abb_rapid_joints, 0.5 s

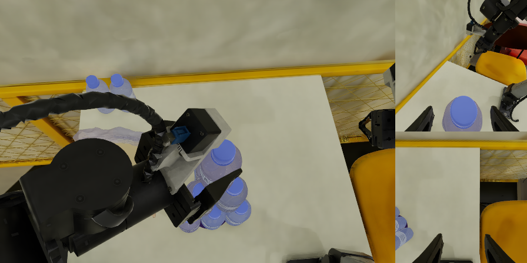R joints -13 77 97 -84 -6 -11, 273 -353 307, 46 0 -89, 0 -100 0, 51. L joints -61 80 110 -52 0 0, 186 -20 467, 46 -81 -38, -87 -49 -1, 69. Camera 68 14 821, 39 -3 -92, -7 -100 0
T_ROB_R: MoveAbsJ [-12.5,76.6,97.3,-83.7,-5.8,-11.3], vmax, fine, tool0;
T_ROB_R: g_MoveTo 51.4;
T_ROB_L: MoveAbsJ [-60.5,79.5,109.8,-52.4,0.1,0.3], vmax, fine, tool0;
T_ROB_L: g_MoveTo 68.7;

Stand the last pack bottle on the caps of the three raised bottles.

T_ROB_R: g_MoveTo 51.8;
T_ROB_L: MoveAbsJ [-60.3,72.1,110.1,-59.1,0.8,0.6], vmax, fine, tool0;
T_ROB_L: g_MoveTo 69.7;
